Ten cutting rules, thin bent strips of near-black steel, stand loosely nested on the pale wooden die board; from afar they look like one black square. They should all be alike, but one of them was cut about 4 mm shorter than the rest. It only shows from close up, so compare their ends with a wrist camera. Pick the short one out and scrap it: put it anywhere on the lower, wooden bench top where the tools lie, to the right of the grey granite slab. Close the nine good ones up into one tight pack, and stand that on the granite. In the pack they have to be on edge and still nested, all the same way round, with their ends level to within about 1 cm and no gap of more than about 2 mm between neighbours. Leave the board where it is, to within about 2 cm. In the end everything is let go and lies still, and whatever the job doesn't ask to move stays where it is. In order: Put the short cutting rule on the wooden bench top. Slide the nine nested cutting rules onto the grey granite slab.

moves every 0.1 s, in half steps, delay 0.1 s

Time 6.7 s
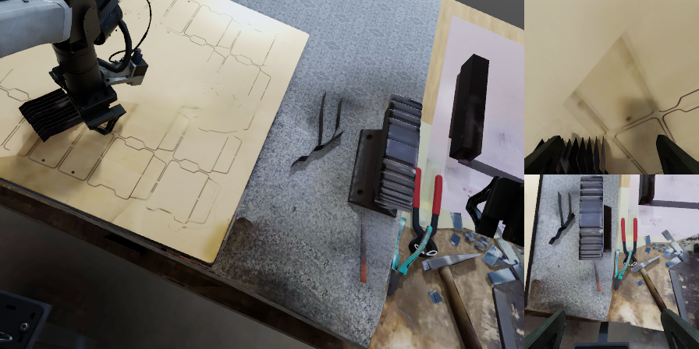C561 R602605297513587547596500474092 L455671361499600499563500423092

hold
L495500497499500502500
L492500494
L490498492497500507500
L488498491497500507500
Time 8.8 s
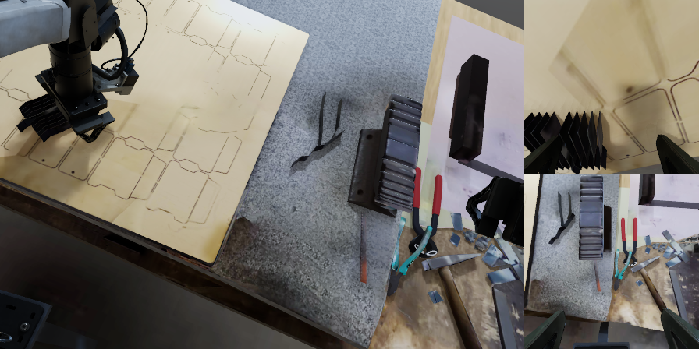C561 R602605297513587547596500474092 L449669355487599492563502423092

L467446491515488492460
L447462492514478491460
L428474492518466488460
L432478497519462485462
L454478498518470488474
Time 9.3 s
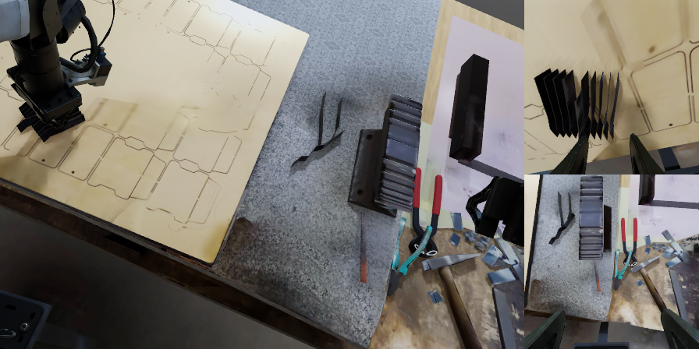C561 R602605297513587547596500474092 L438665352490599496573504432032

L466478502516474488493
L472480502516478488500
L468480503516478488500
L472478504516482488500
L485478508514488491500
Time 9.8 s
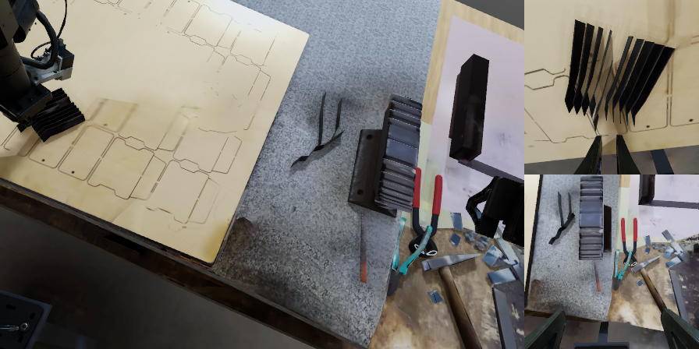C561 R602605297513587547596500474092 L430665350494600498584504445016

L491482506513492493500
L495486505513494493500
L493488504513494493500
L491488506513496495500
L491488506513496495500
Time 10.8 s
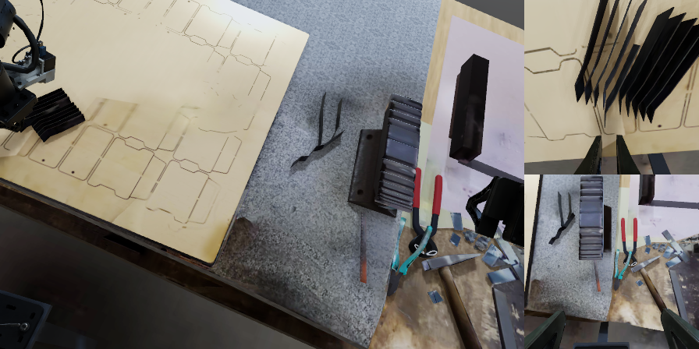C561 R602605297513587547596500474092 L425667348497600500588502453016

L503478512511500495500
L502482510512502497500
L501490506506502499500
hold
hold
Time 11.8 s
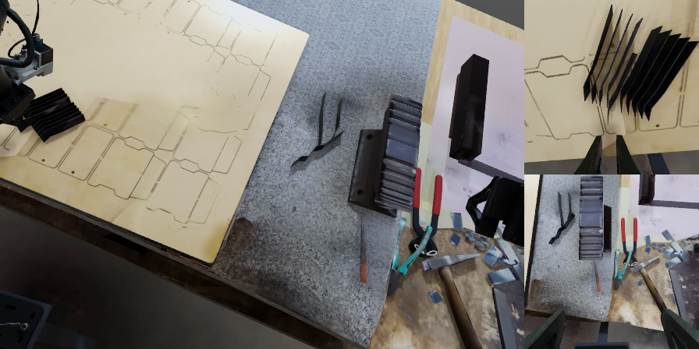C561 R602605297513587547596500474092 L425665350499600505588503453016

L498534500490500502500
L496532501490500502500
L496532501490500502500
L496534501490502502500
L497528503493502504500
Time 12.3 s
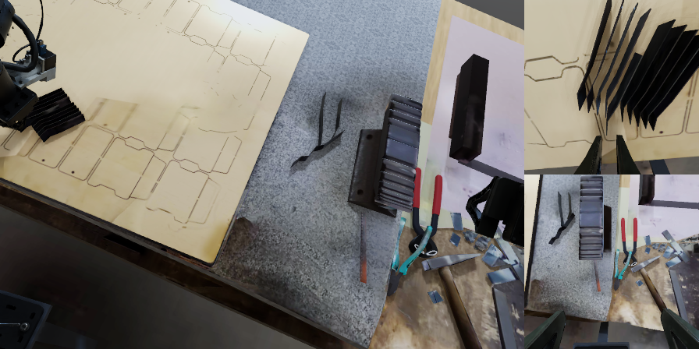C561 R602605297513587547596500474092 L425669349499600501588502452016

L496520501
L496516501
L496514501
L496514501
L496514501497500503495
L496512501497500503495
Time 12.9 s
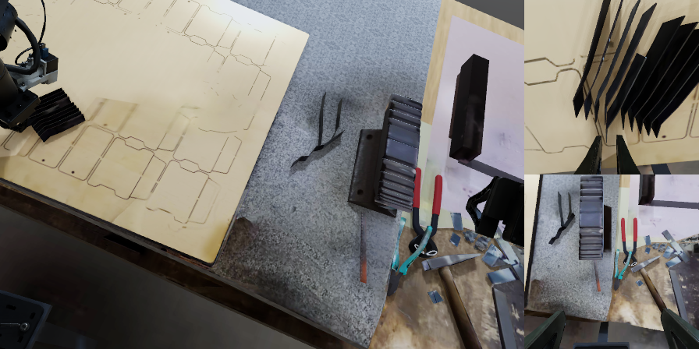C561 R602605297513587547596500474092 L425671350499600500588501452015

L498506500499500502493
L498502500500500502494
L499500502500500500495
hold
hold
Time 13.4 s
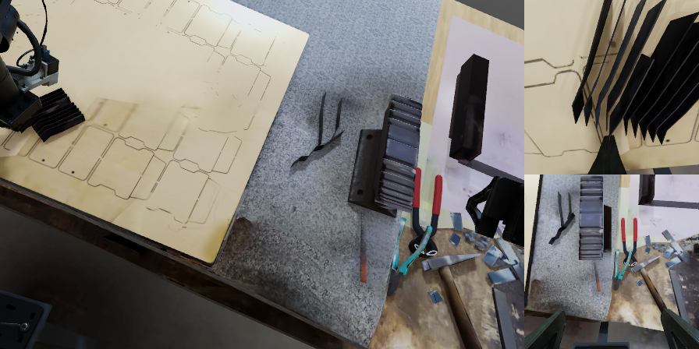C561 R602605297513587547596500474092 L424672350498600499588501452001

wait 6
L500492500502500501500
L500482498
L500472498506498501500
L500462500510498500500
L500452502515498501500
L501444506518500500500
L501438504516500500500
L501434504514500499500
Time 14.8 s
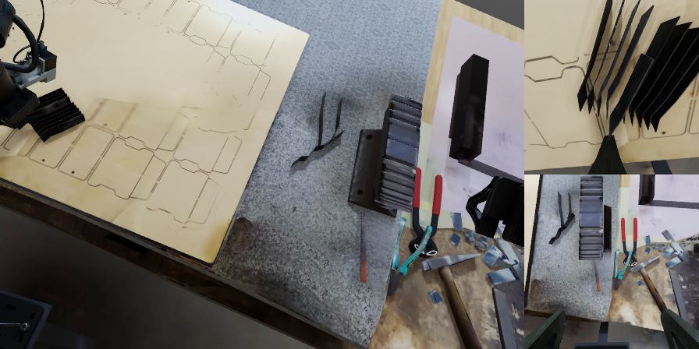C561 R602605297513587547596500474092 L424669350498600501588502452001

L506420507512498497500
L510404510513496495500
L532408505509490484500
L555422500504486472500
R478506509501498512500 L576438493500480463500
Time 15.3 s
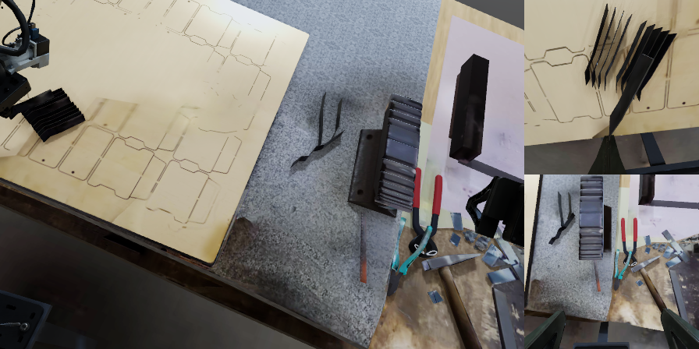C561 R602605297513587547596500474092 L426657348501600499588499453001

R455512519503496524500 L589446488496476456500
R433518528505496538495 L597450486493476452500
R415524534505496548495 L599450485491474453500
R433522528503498540493 L576458491495480462500
R429520531504498542490 L577458488493480463500
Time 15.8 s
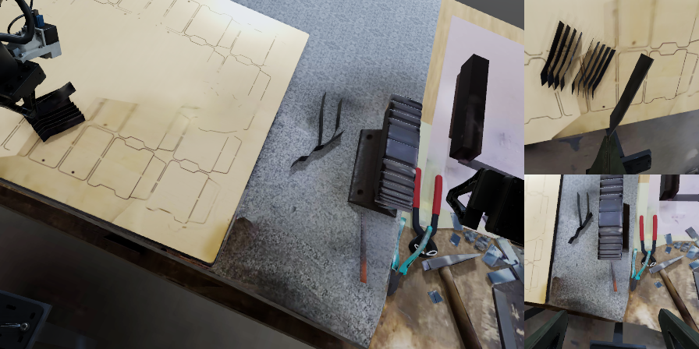C561 R595606300501587549596512476088 L437651345521597493591478464001

R421520533506498546492 L581456485491480459500
R432518526505498540500 L571460488492484467500
R427518523502498545494 L574456485491482463500
R420516527505498546495 L580452482489480460500
R431512520503496540500 L568456482492484467500
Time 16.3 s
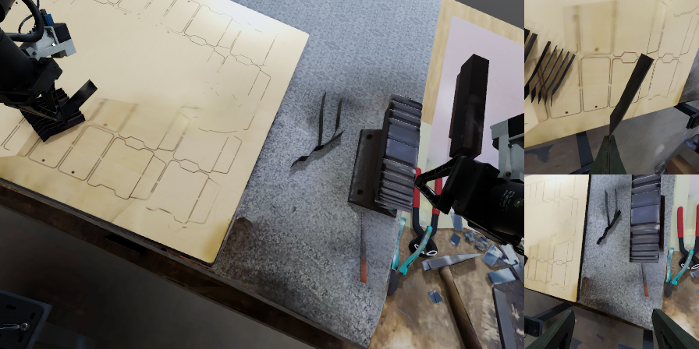C561 R582610306479583552591536479074 L450647343542590489587457477001

R426512517502496543494 L573456479489482463500
R420510525505496546495 L578454474489480460500
R430510516503496540500 L566458474490484465500
R425510511500498543494 L569456470487482462500
R418508517503496547495 L577454468487482460500
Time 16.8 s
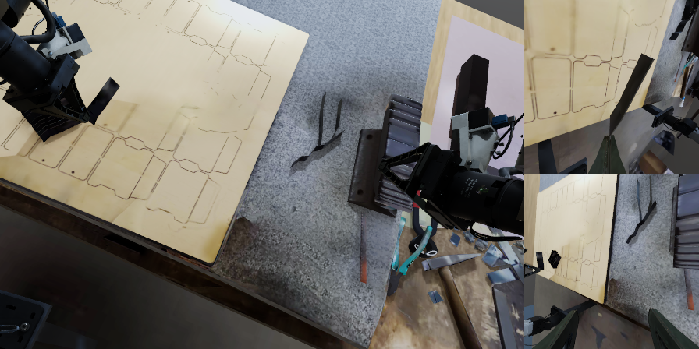C561 R571614312461575553582555483068 L460643341557581488580441489001

R430504508501496541500 L564458467486484466500
R428506506498496544494 L568454464483484463500
R421504514503496547495 L572454467482482459500
R431504506499496539500 L562458465482486465500
R428508500494494545494 L562454459477484462500
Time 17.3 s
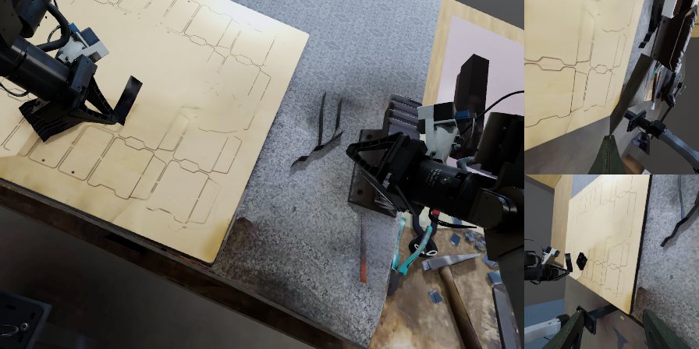C561 R559617319444560557568573489058 L472640339573568491568427499001

R422506510499494548495 L569452461478482458500
R434506501495494540500 L556458458478488466500
R431514495488494544493 L557456452469488464500
R426512507492494547495 L564456456471486462500
R436514500489494540500 L551462453470488468500
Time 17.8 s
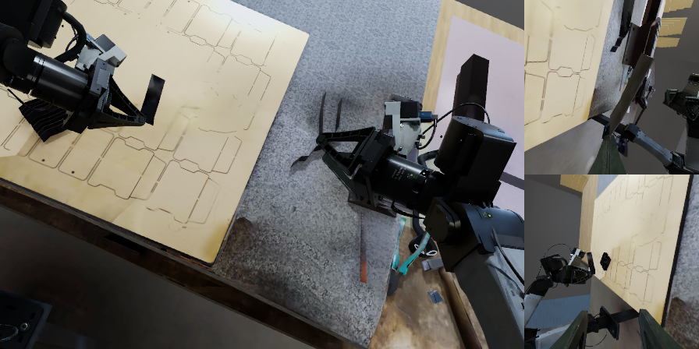C561 R547618324431543558549587495050 L483635337585552496552415507001

R436528498481492541494 L551462445460488468500
R431530512486492544495 L557464452463486465500
R442532505482492537500 L544472451461492474500
R439542504474492539494 L542478449453490474500
R433532511483494543495 L552476459460488468500
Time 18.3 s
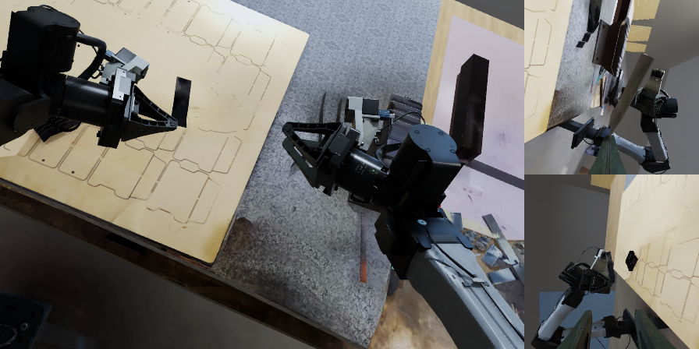C561 R533619329419518556524597503041 L496629333596529501528406517001

R444532507481494533500 L540482460464490478500
R449548510470494531495 L541490464456488479500
R447532520481498533495 L549482472463482472500
R458526514483498524500 L538490477467486481500
R464532514477500516500 L514516491464490496500
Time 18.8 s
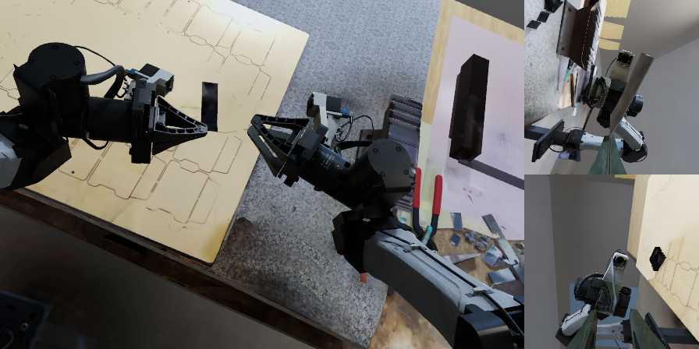C561 R520622332414499550502600505033 L507622327600507503506404526001

R468514520486504509500 L500514500477492499500
R473504517493504506500 L499506496487496499500
R472494523 L498506492492498500500
R473482527 L498506490
R469484528 L500502490
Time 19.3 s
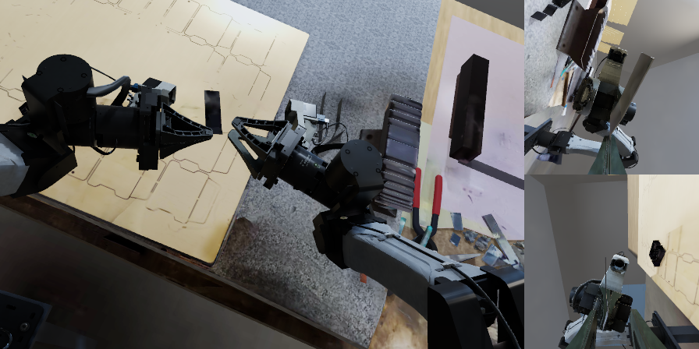C561 R514626334414500550498600496033 L508624328599507507504408538001

R478490520 L500496492
R484492518 L499492494
R484492518 L499492496
R480492519 L499492496
R479494517 L499492496
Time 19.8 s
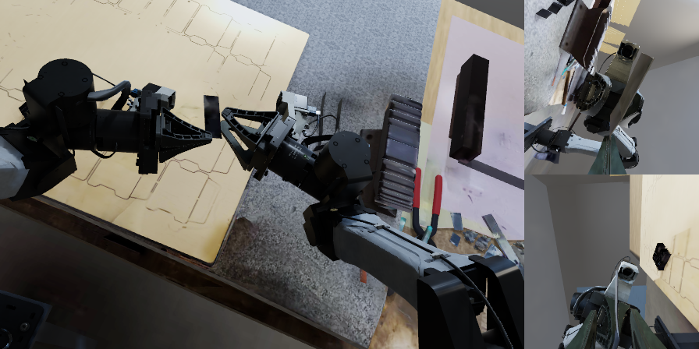C561 R511625337414499551497600497033 L508625327599508507504408540001

R479494517 L500496498
R481494517
R487492513
R492494510
R494494510
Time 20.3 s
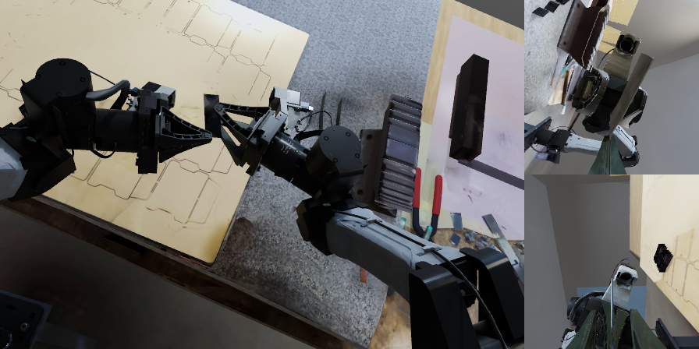C561 R508625338414499551497600497033 L508624327600507507504408539001

R494494508
R494494508500500502495
R495494505500500500495
R497498503500500500490
R498496500500500500490
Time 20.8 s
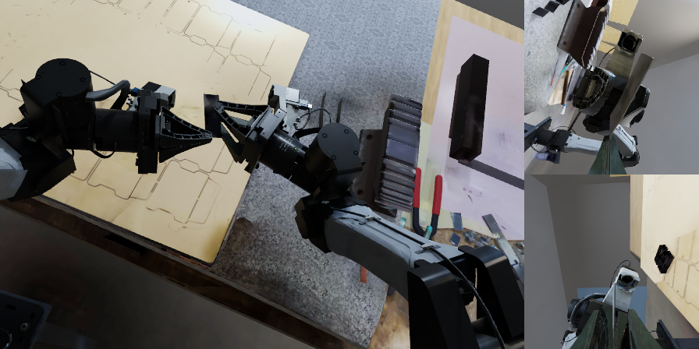C561 R507625339414499551497600497027 L508624327600507507504408539001

R500498500502500500490
R500498500502500500490
R500498500502500500491
R500498500502500500494
R500498500502500500495
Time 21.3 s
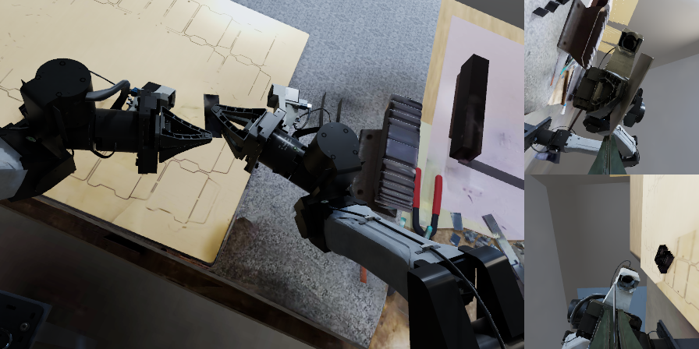C561 R507625339414499551497600497007 L508624326600507507504408539001

R500498500500500500495
hold
hold
hold
R500498500500500500505
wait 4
R500498500502500500490 L500500500500500500529
L500500500500500500529
L500500500500500500516
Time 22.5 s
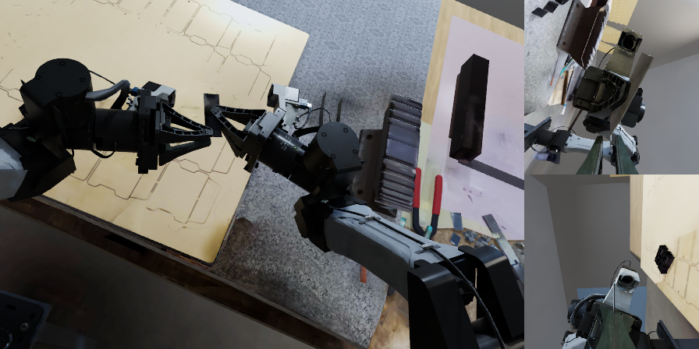C561 R507625340414499551497600497002 L508624327600507507504408538021

hold
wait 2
R522502487 L475500500
R543502474 L450500497500502502500
R562512457500500490499 L439502502506508509500
R578516447500502482499 L442500507515514513500
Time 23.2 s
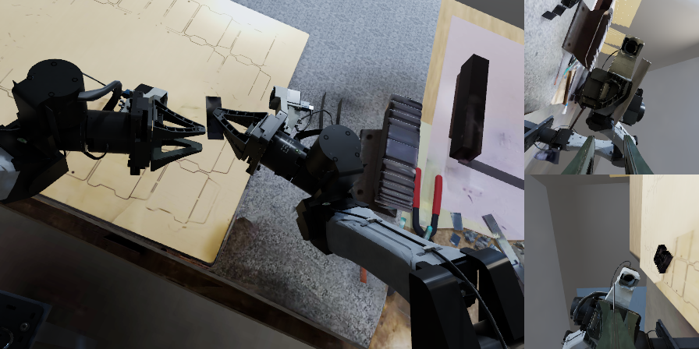C561 R509626338414500552498600496001 L504626327599510508506409541029

R577514443503500477499 L452496507522520513500
R575518442506498472499 L462480513533524511500
R574526440505498468499 L467466518541528509500
R570528441509498467499 L470468521545528508500
R570524441511496467499 L469474526547530510500
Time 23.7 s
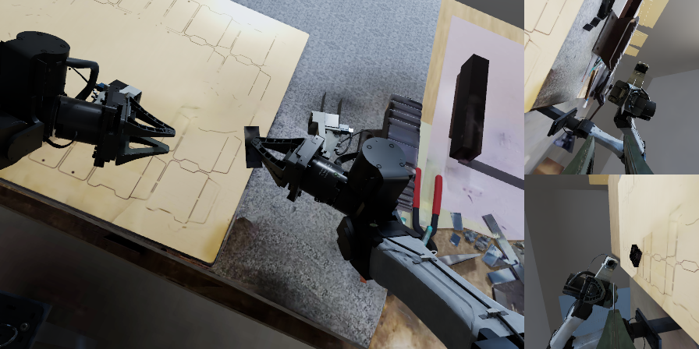C561 R525630329418518554515598490001 L493632328596526498525412541029

R570528441510496465499 L468484530545530510500
R569528443513496466499 L471484533549528509500
R567528443513496466499 L472484539553528506500
R569532445510496465499 L470488540551528509500
R568532447511496467499 L469494544550526511500
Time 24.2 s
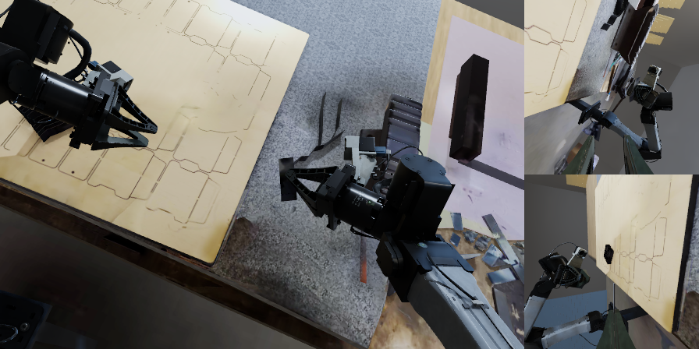C561 R538634320424535555535593489001 L487634330591539487541414529029

R568528449513496466499 L466500547548526513500
R568528449512496464499 L464504547547524516500
R567528452512496464499 L463510545543524517500
R570528457512496462499 L461512544539524518500
R572528457511498460499 L459514544536522521500
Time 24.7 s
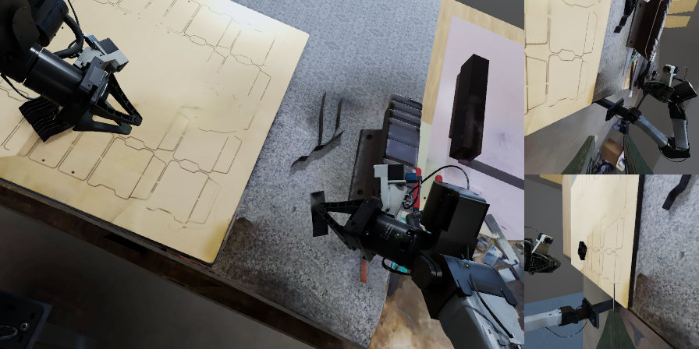C561 R554641308435553554556582487001 L479635335582553480555417504029

R573526459512498462499 L459514544534520521500
R573522461511498460499 L458516542532520521540
R574528458507498461499 L456516541528520522540
R571528459507498461499 L456518541526520523540
R572528457507498461499 L456518541526520523523
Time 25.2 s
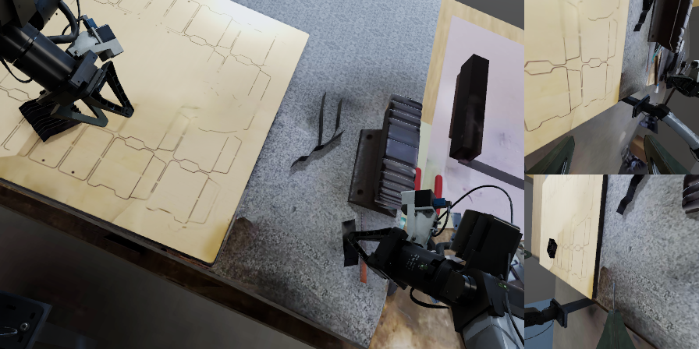C561 R568647299449566555573567486001 L472639340571568479566426484074

R571530453506498462499 L456518539526520525511
R569536451502498465499 L456516539524518525500
R566540448500498465499 L454518539522518526500
R565546444496498466499 L452518540520518526500
R561546445496498466499 L451518538520518526500
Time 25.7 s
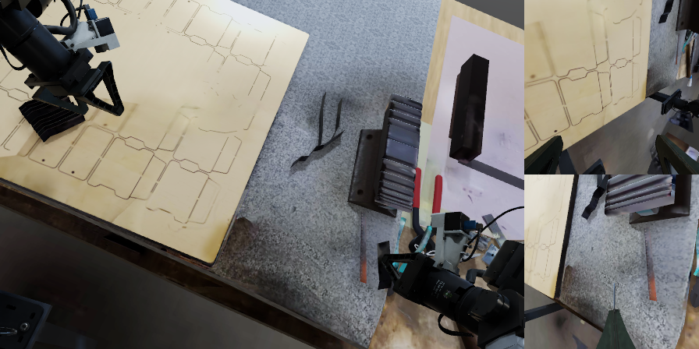C561 R583650293467574558586550486001 L466643344558579480572439467091

R561546443496498466499 L451518538520518526500
R560546441494498466499 L449518538520518526500
R558544441495498468499 L451516538520516526500
R557544444495496470499 L449518538520516526500
R557544444495496468499 L450518540520518526500
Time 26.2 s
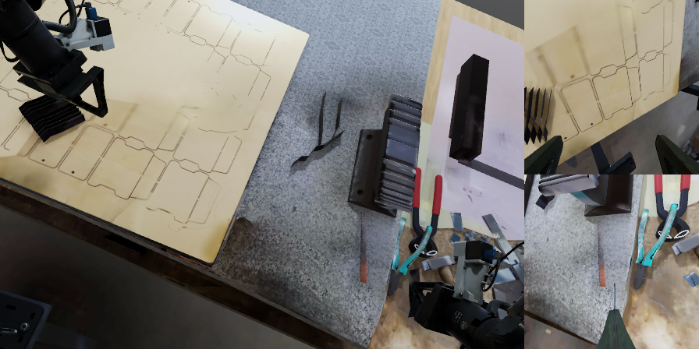C561 R598655283487581558595527483001 L458647348542589483575456451091

R554542451497496470499 L450516542520516526500
R549556454496498472499 L445518548523518530500
R543568455497498476499 L440520551526522533500
R521560464495498489499 L450516540520516526500
R502572475495496497499 L445520539519518528500
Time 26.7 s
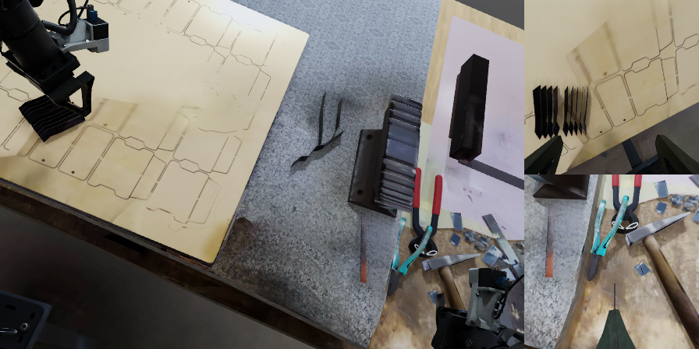C561 R613663273509582556598503481001 L449651354522597492573478435091

R496580484 L441524538519518530500
R486572485499500506499 L449522528514514525500
R478568485498502509499 L453534517510512524500
R482560492501502506499 L459538518509510521500
R479564490500502510499 L460538513508508519500
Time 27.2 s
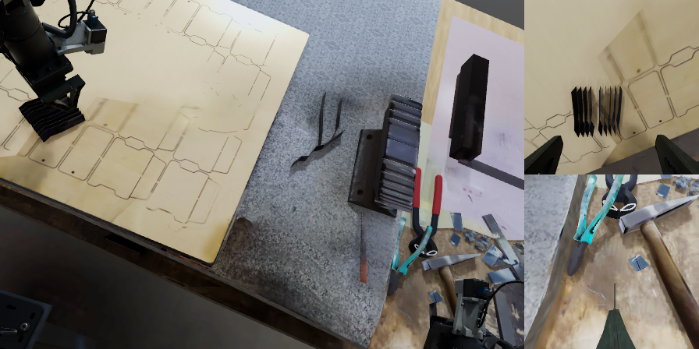C561 R616674272512582556599496483001 L442655360507600502567497426091

R475552489499502513499 L467526510505506513500
R475534489501504512499 L477524505502502510500
R479520490500504508499 L483522506
R480518492502504508499 L486524503
R482516492502504508499 L488524503
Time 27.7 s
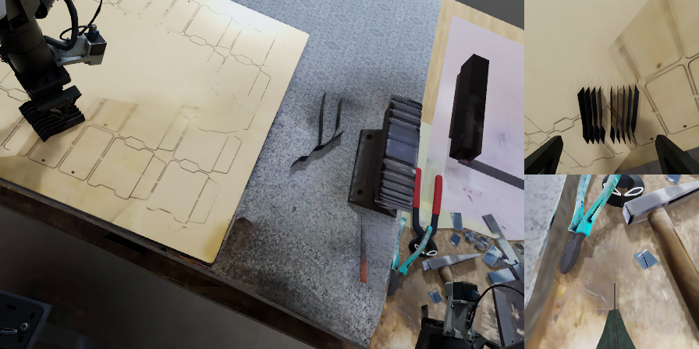C561 R616680272511583555599498484001 L439660361501600505563504423091

R480516492502504508499 L490522502
R485510495502502508499 L490524502
R491504498503502505499 L490524502
R496500501 L490522502
R494502501 L491518504
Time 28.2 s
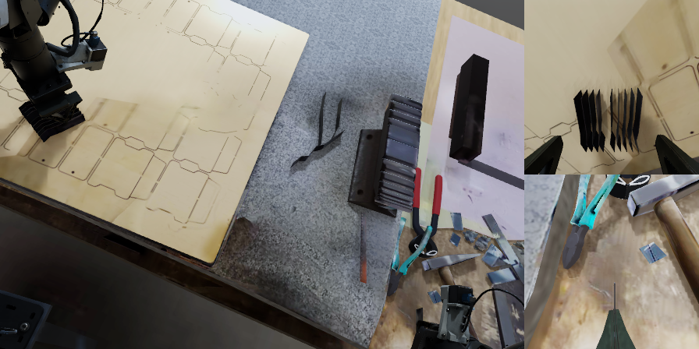C561 R614682270510583555598500483001 L439664361500600506563505422091

R497500503 L491514504
L490514502
L490512502
L490512502
L490510502
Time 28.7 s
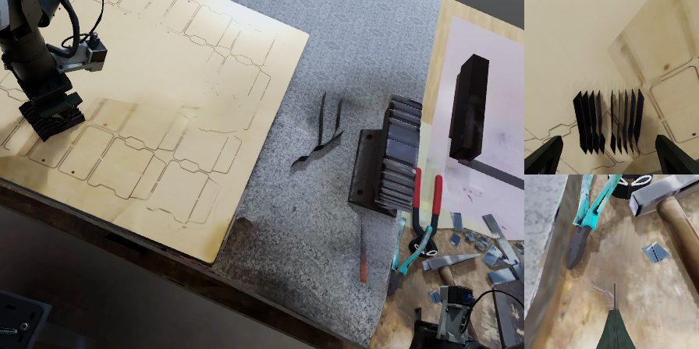C561 R613682271509582556598501482001 L438665361500600506563505423091

L494506501
L498504500
hold
hold
hold
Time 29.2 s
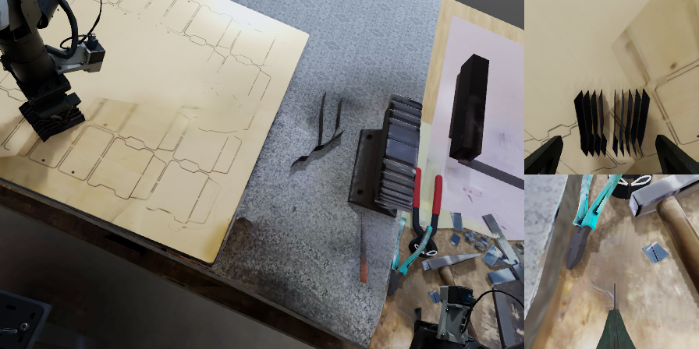C561 R613682271509582556598501482001 L437666361500600505564504423091

R502504500500500500505 L500508500
R502508500 L500516500496500501500
R500510500 L500524498494500501500
R496512499 L500526500494500501500
R493512497 L500514500
R491512496 L500512500496500501500
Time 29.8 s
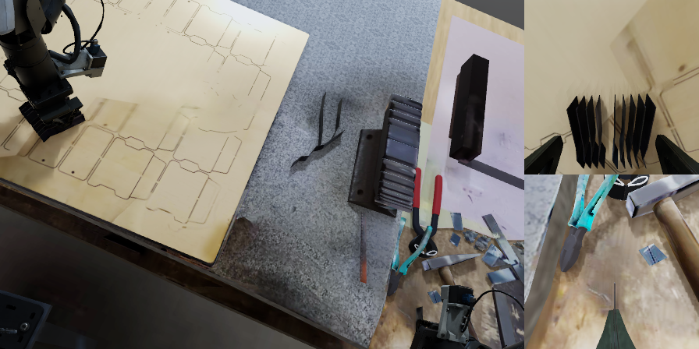C561 R614683271510582556598500482001 L437670361499600503564503423091

R493512497 L500512502
R493512497 L500514502496500499500
R493510497 L500512502
R493506496 L501512504498500499500
R493504497 L503512503
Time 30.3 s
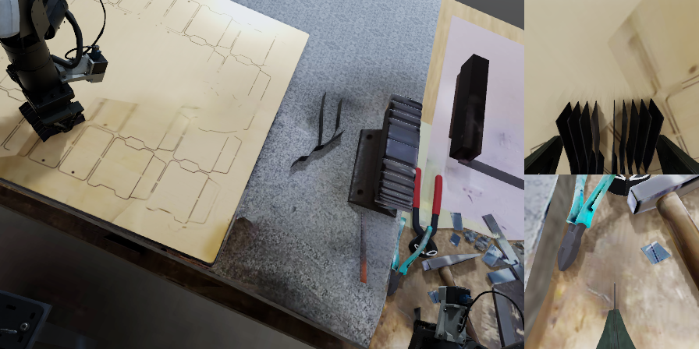C561 R614684271510582556598501482001 L437673361499600500564501423091

R493504497 L503508503
R493504497
R495504497
hold
L502500500500500500495
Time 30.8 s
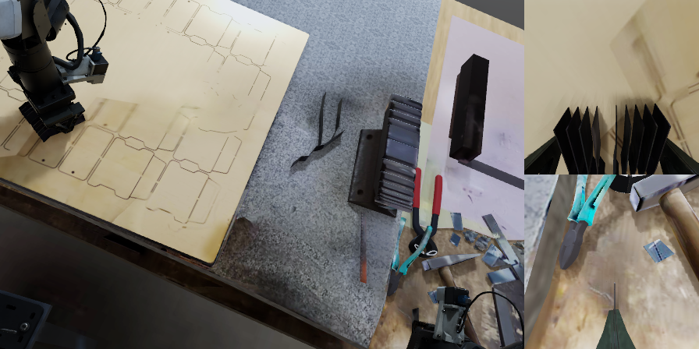C561 R613685271509582556598501482001 L437674361499600499564500423091

L502500500500500500495
L502500500500500500490
L502498500500500500490
L502500500500500500490
L502500500500500500490
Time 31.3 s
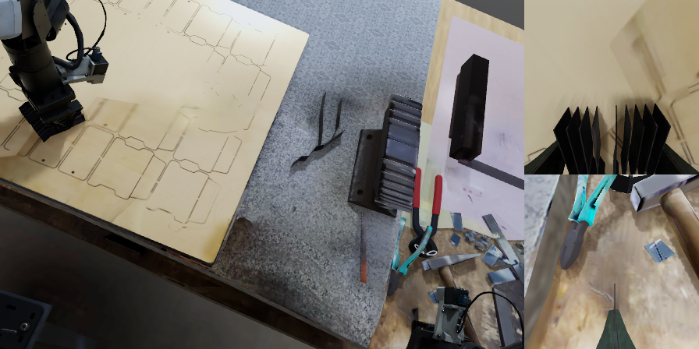C561 R613685271509582556598502482001 L437674361499600499564500423077

L502500500498500500490
L502500500500500500490
L502498501500500500490
L502496501500500500490
L502498501500500500490
